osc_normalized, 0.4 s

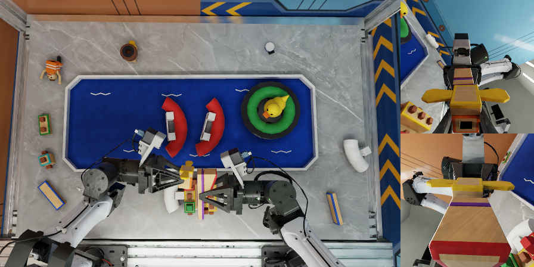R 220 -26 180, -1 100 -3, 41 -3 -91, 31. L 261 35 197, -9 -99 7, -40 10 91, 31. Camera 301 -10 860, 10 -1 -100, 1 -100 1

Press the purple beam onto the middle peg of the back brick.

[-0.021, 0.006, 0.009, -0.006, -0.014, 0.035, 1.00, 0.033, -0.003, -0.009, -0.003, 0.011, 0.021, 1.00]
